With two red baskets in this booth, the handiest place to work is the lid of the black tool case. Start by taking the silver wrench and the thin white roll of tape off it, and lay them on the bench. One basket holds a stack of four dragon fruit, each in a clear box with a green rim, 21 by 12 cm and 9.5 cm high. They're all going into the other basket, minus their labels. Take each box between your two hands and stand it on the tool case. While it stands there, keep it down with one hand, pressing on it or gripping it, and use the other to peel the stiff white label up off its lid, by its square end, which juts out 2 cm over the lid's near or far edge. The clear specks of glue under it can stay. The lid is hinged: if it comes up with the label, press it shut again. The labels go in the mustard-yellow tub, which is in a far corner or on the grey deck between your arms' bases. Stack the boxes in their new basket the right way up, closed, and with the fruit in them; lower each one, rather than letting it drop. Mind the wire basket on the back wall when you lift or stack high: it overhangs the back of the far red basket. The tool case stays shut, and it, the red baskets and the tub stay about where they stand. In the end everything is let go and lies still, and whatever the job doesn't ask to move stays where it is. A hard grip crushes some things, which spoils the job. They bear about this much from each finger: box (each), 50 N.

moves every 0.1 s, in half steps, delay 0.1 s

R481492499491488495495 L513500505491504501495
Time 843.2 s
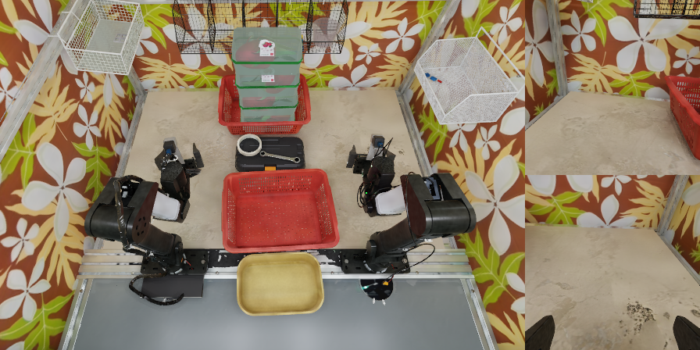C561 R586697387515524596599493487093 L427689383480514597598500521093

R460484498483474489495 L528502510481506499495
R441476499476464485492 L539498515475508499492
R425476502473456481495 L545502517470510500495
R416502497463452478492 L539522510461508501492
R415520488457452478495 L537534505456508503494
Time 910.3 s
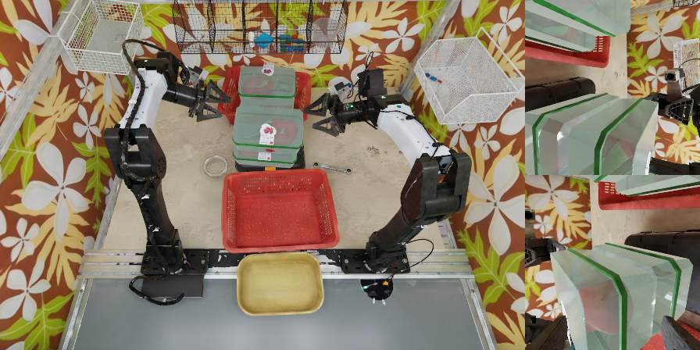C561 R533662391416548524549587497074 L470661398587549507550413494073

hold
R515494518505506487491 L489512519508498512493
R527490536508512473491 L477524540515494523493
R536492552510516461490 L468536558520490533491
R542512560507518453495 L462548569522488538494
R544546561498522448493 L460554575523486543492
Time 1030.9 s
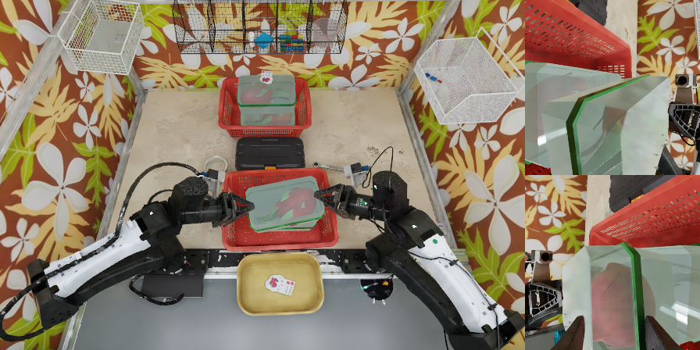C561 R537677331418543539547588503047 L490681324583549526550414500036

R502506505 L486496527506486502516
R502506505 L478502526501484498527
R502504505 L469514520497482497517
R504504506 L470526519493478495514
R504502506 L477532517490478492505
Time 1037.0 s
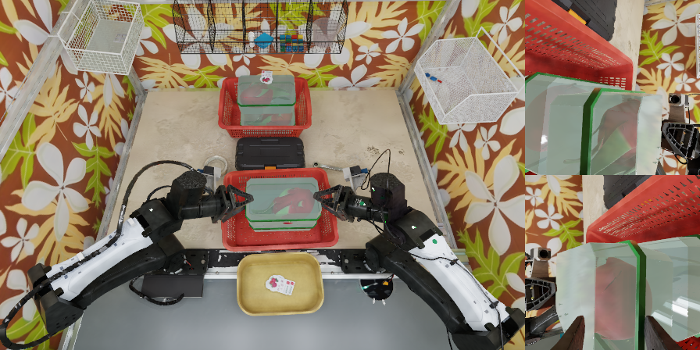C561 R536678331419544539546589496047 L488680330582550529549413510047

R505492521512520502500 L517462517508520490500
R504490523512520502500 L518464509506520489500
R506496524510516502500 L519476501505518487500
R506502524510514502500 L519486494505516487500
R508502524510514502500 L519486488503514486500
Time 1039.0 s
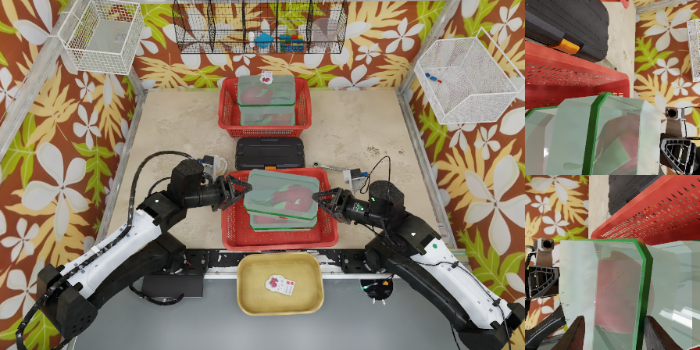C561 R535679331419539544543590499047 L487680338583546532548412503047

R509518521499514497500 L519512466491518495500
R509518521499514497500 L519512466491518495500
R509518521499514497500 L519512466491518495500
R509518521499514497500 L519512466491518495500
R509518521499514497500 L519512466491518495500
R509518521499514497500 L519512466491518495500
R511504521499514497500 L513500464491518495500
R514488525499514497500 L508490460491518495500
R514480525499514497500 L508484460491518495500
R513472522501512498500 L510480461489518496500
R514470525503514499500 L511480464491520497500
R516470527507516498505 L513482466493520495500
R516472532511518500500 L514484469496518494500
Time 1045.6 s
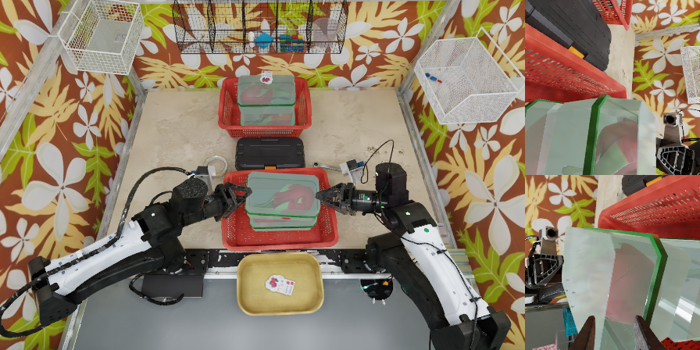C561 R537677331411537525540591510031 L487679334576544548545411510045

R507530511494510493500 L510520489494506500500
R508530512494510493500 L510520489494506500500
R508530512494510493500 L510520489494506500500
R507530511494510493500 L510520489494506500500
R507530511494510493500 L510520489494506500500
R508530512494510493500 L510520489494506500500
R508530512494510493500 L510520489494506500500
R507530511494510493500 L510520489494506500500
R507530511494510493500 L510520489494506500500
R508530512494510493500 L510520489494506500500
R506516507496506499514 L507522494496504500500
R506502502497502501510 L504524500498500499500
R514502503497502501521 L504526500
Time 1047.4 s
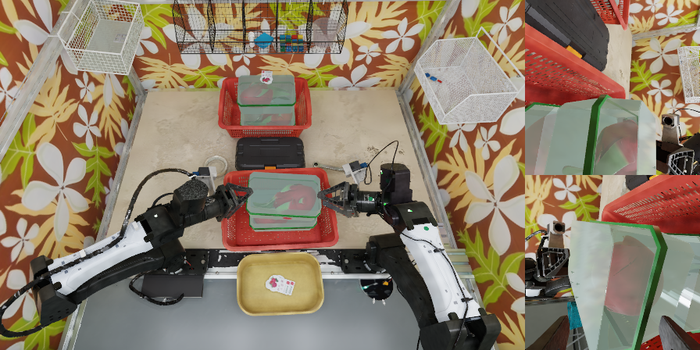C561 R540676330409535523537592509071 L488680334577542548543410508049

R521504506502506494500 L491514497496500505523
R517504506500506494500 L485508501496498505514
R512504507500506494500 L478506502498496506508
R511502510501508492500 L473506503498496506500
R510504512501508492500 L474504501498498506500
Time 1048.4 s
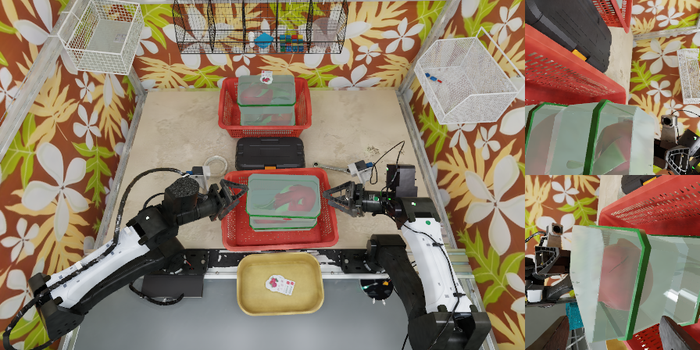C561 R543677331410536524539592509071 L483679334577542548542410510071

R501502503 L489508496500500506500
L491508497500500506500
L492506499500500506500
L491506501500498506500
L493504502500498506500
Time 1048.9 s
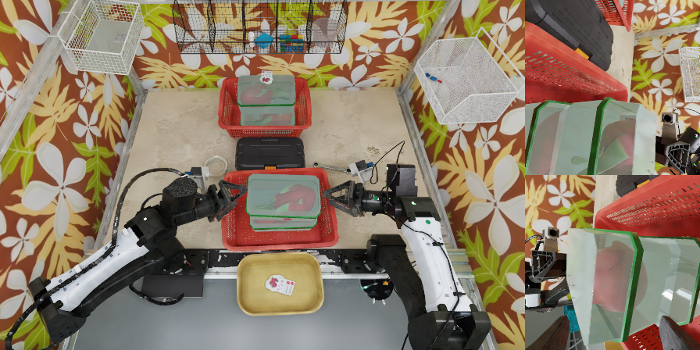C561 R543677331411537525540591508071 L482680334577543547544411510071

L495502502
L495502502
L497502503
L499502504
hold
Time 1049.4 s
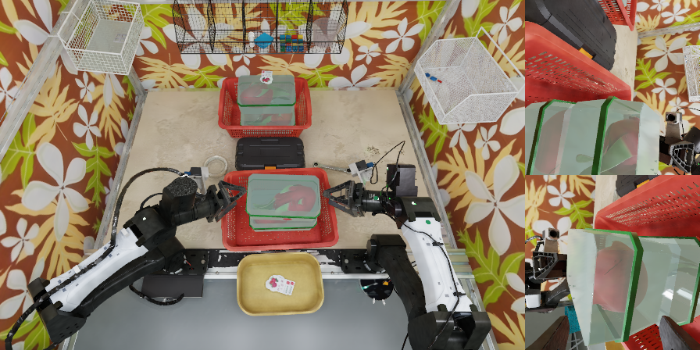C561 R543677331411537525540591508071 L482680333577545546545412511071

hold
R497498526503502499500 L491496529503498499500
R494498555504506500500 L484492556504496500500
R493500583504510500500 L482488577506498500500
R494500598505512498500 L494480573510508497500
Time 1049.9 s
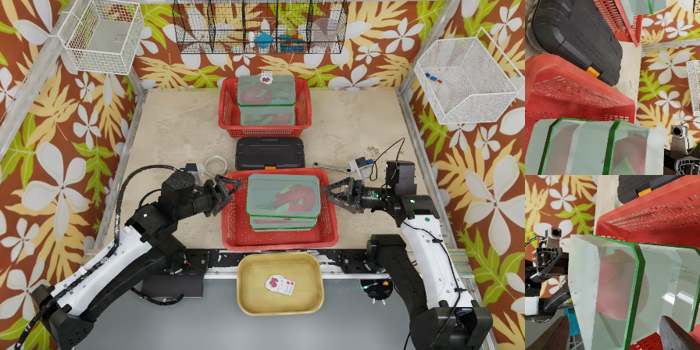C561 R542677337411537527540591508071 L477682343570548553547413516071

R493496600507514498500 L501474566513514494500
R493490604511514498500 L503468567515514493500
R493484606514514497500 L504466570518514492500
R493482606514514497500 L505464572520512492500
R491484605514514497500 L504468576519510494500
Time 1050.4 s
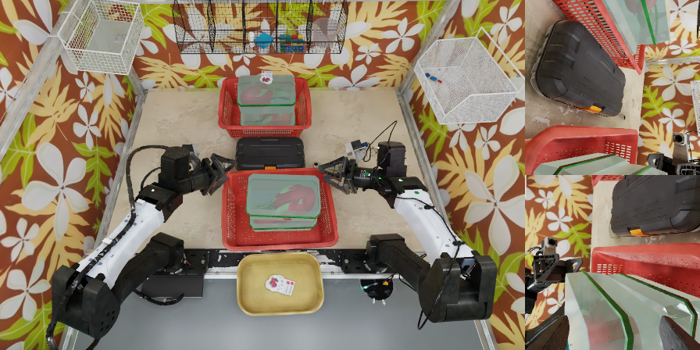C561 R541678355413538533541591504071 L473682359569549554548414517071

R492486603513516499500 L501468577519508494500
R492484602513516499500 L500466581519508494500
R493486604513516499500 L499470583518506496500
R493486604511514498500 L499474583517506495500
R492488602511514498500 L500476581517506495500
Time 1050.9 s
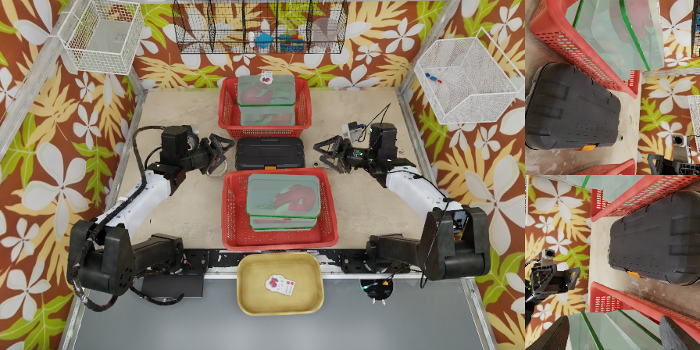C561 R540677373417537541542590504071 L470680377568546557548413513071

R490488601511514498500 L500478581517504495500
R491490599510514497500 L500480581516504497500
R491492599510514497500 L500480581514504497500
R491494599510516497500 L498480585514502497500
R491496599508516496500 L498484585514502497500
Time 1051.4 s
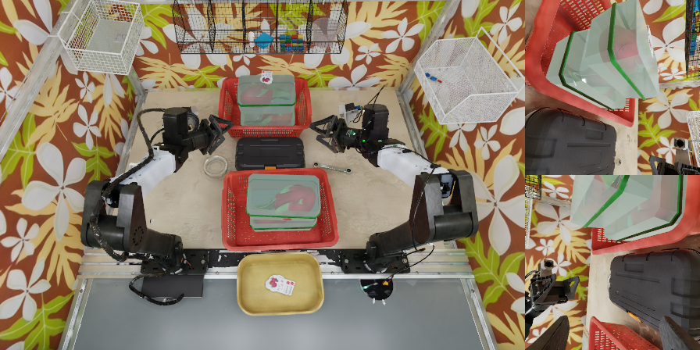C561 R538675392420536549544590504071 L468678395566543562548413509071

R491498599507516498500 L499486583511502498500
R493498600507516498500 L497488582511502498500
R491500599507516498500 L497488582511502498500
R490500596505514498500 L498492580511502498500
R490500596505514498500 L497494582509500499500
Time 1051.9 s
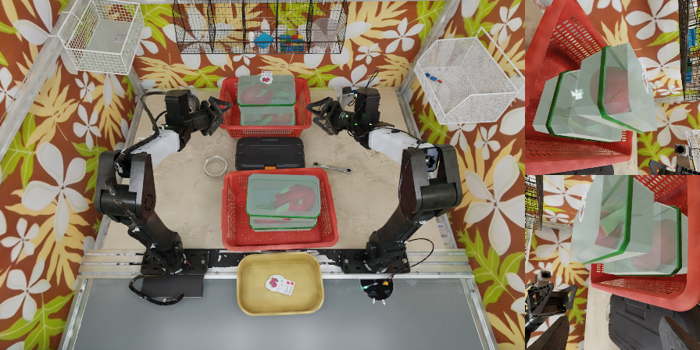C561 R536674411425535556544590504071 L466677413564540566548413505071

R492502597505516498500 L497496582509500499500
R492506595503516497500 L497494584509500499500
R489510592503514497500 L496498580507500498500
R488512583501514496500 L497502571506498500500
R489518569499512497500 L497506559
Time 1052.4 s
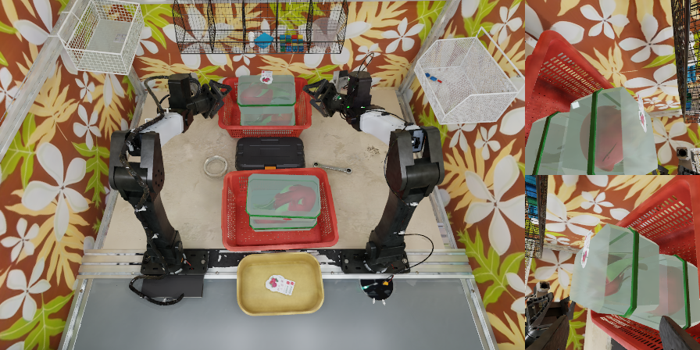C561 R535672429429532563545589505071 L465675430563536569548412501071

R490522556497510497500 L499510549
R493526542496510499500 L499512538500500500500
R486532531494508498500 L505520525
R482534521494506498500 L511526517498500499500
R478532520494504498500 L515526512
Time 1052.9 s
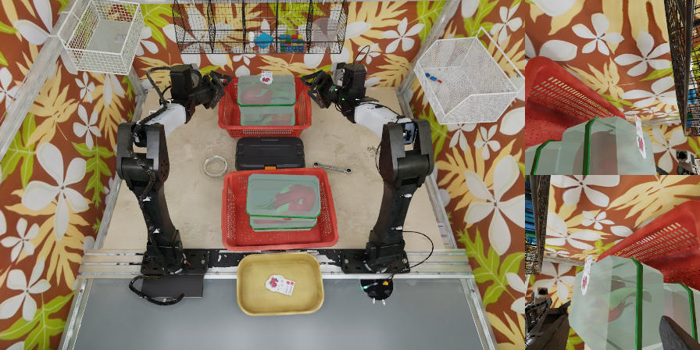C561 R533672436432532566545589504071 L465675438562534570549413500071

R479530518497504497500 L519522511
R480530518497504497500 L519516511
R481532516497504497500 L525512513
R483530517496504499500 L527512512
R486528514 L524512509
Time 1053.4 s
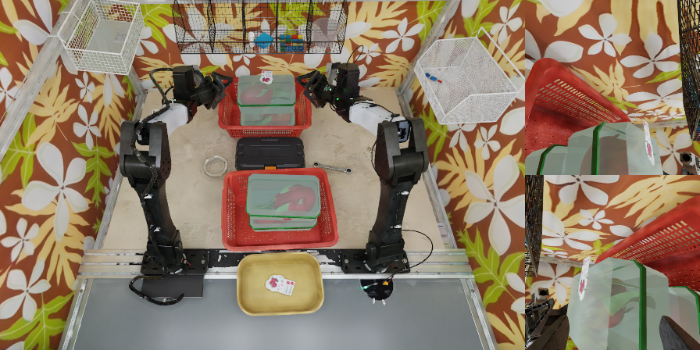C561 R530674438432532566546589504071 L466677440561535571549413500071

R491524512 L519512505
R494522511 L515510501
R494520511 L514508503
R494520511 L515508501
R495520509 L515508501
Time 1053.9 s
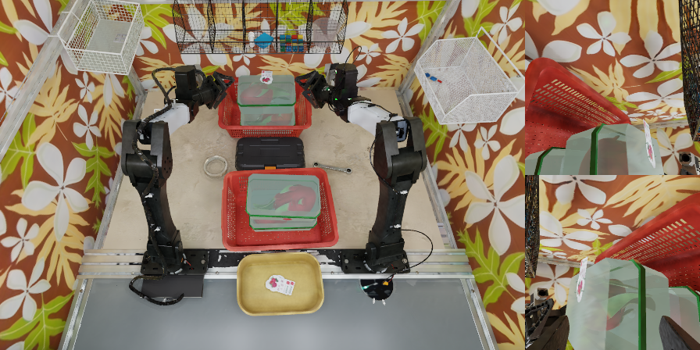C561 R530674438432533566546589503071 L466678440561535571549413500071

R495518507 L513508500
R496510505 L508506501
R499502504 L504504500
hold
R500496500
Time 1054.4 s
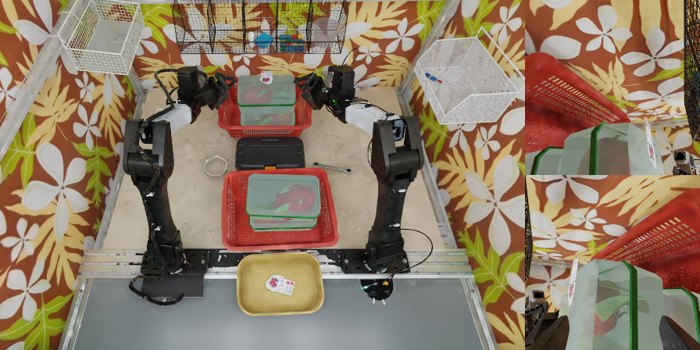C561 R529677439433534566546589501071 L468679441562535570548412500071

R500496500
hold
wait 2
R485504499 L516506497
R475508499 L529510498
R467510498 L537512497
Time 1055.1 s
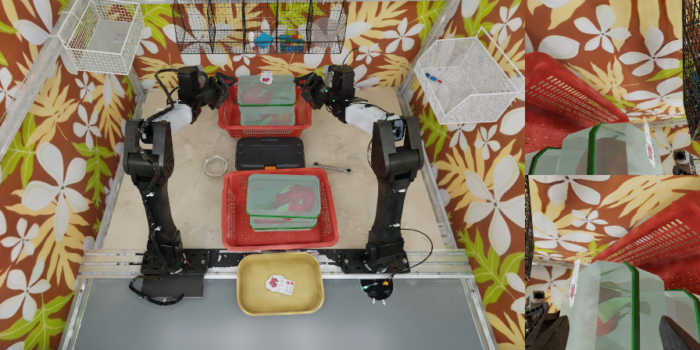C561 R528677439433533567546589502071 L470678440563534570548412500071

R473512498 L528514500
R480510501 L516514502
R488508504 L509512505497494501500
R490504505 L507512505497494501500
R488506504 L508510503
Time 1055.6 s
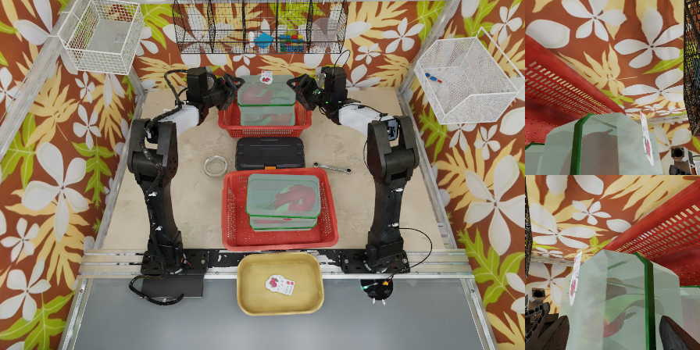C561 R523678439433533566546589502071 L476680440563534569548412500071

R487508501 L508508503
R489508500 L503506503
R490506498 L503506503
R488506498498500499495 L504506501500498500495
R491506497498498499495 L504506501500498500495
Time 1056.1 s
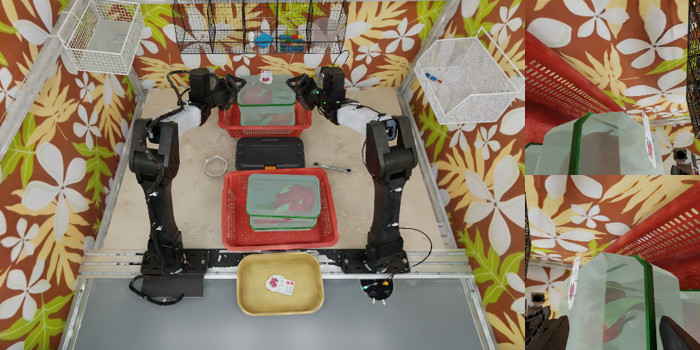C561 R522678440435534568547588501070 L476680440562535570548413501070

R489506496498498499490 L504504501500500500490
R487502495499496502490 L504502500500500500490
R488500493499496502490 L505500498501502498490
R486496493499494502490 L508496496503504499490
R486494493501494503490 L510494495503504499490
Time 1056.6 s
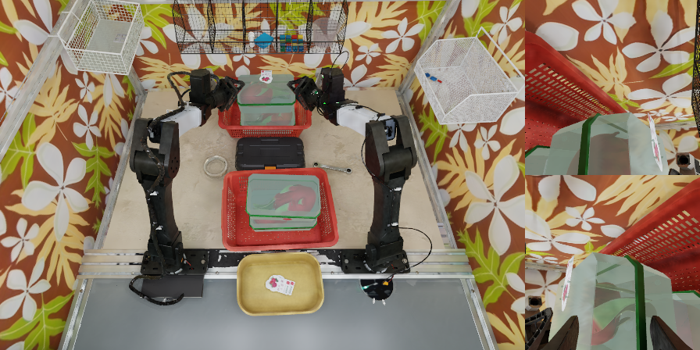C561 R523680440437535569548588500055 L475682441559536572549413503054

R485494490501494503490 L511494493501506498490
R485498488499492502490 L514494492501506498490
R483500487499492502490 L516496491501508498490
R483500487499492502495 L516496491501508498495
R485500488499492502495 L516496491501508498495
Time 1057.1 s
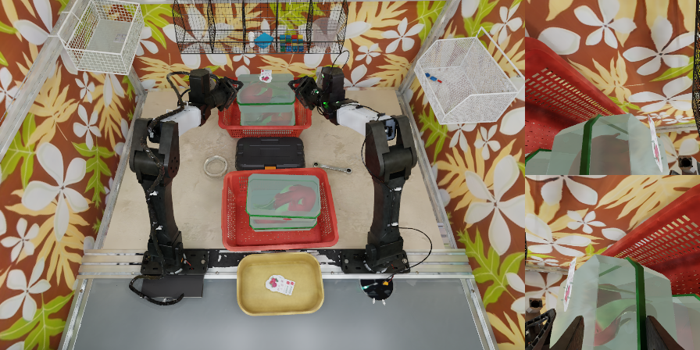C561 R523679441437534570548588500048 L475681442559536573550413503048

R490498488499492502495 L510494491501508498495
R496494488499492502505 L503490491501508498505
R498494489499492502500 L503490491501506498500
R495494490499492502500 L505490491501506498500
R495496490499494502500 L505490491501506498500
R495496490499494502500 L505490491501506498500
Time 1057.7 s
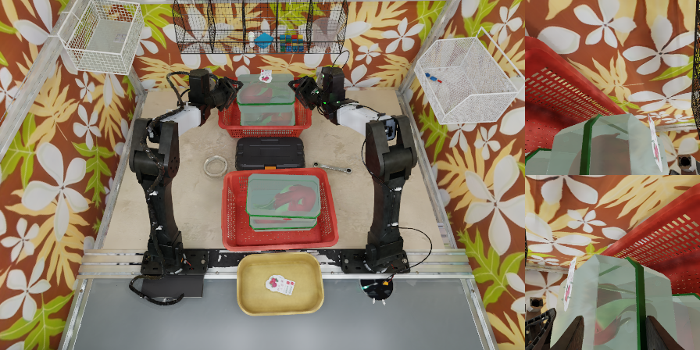C561 R523679441437534569547588500048 L474681441559536572549413503048

R495496490499494502500 L505490491501506498500
R495496490499494502500 L505490491501506498500
R497496490 L505490491
R496496492 L505490493
R496496492 L505490493
R496496494 L504492495
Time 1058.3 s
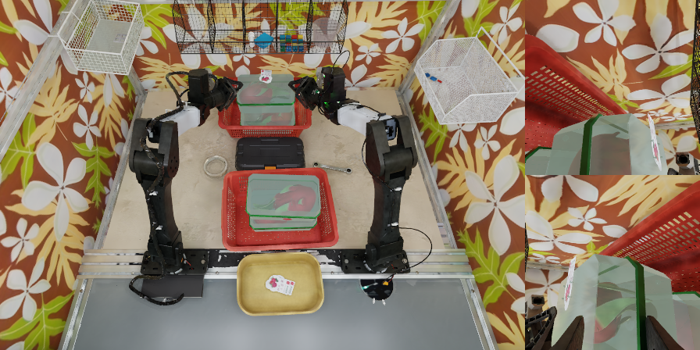C561 R523679440435534568547588500048 L474681441560535571549413502048

R496494494 L504492495
R496496494 L504492495
R498496495 L504492495
R497496497 L503492497
R497496497 L505492498
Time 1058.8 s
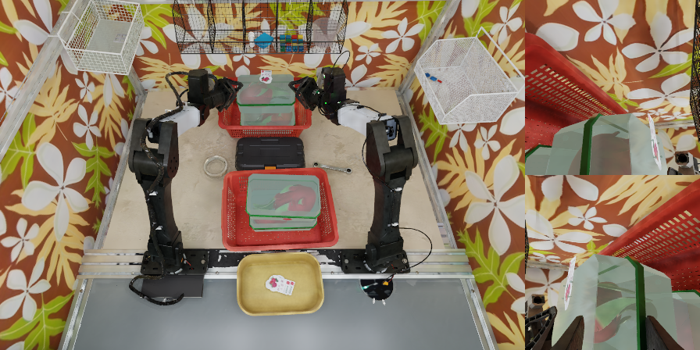C561 R524679440435534568547588500048 L474681441561536571549413502048

R496496499 L504492500
R496496499 L504492500
R496496499 L504492500
R496496499 L504492500
R496496499 L504492501
R496496499 L504492501
R496496499 L504492501
R496496499 L504492501
R498460499 L502456501
R499424497 L503422499
R500388494 L501386496
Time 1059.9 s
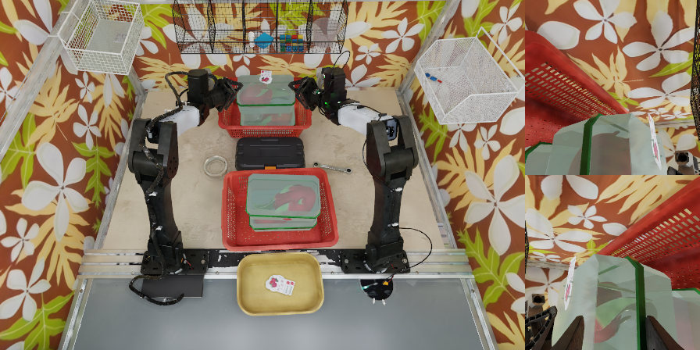C561 R523679439434536566547588498048 L474681439561538569549413505048

R502354494507500498500 L501352498509500499500
R505366470509498499500 L503362474513504500500
R506396443509494499500 L505392446511506500500
R506440445504494500500 L505436446506506500500
R506480438499496497500 L507478441500506500500
